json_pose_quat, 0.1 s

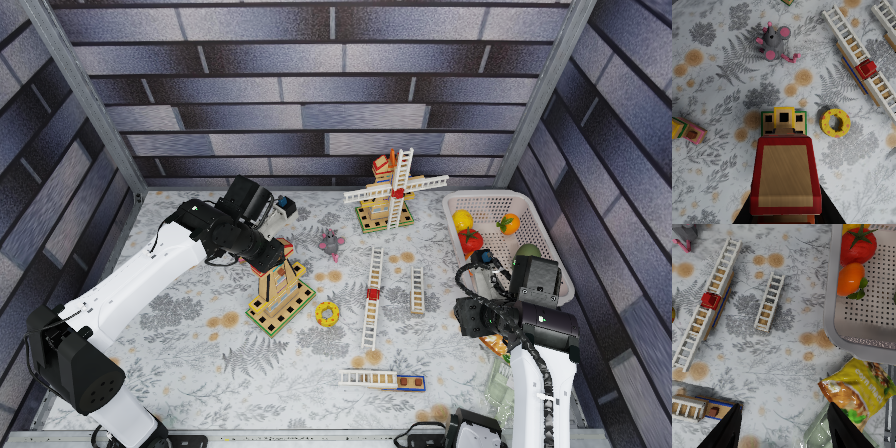R 216 -326 204, 56 10 -83, 17 -99 0, 58. L 339 72 214, 36 -32 -88, -66 -75 1, 31. Camera -120 -59 874, 64 0 -77, 0 -100 0
{"right": {"position": [0.216, -0.326, 0.204], "rotation": [0.026, -0.952, -0.079, -0.294], "gripper": 0.058}, "left": {"position": [0.339, 0.072, 0.214], "rotation": [0.088, 0.908, -0.339, 0.229], "gripper": 0.031}}

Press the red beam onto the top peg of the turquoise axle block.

{"left": {"position": [0.340, 0.071, 0.224], "rotation": [0.094, 0.905, -0.337, 0.243], "gripper": 0.000}}
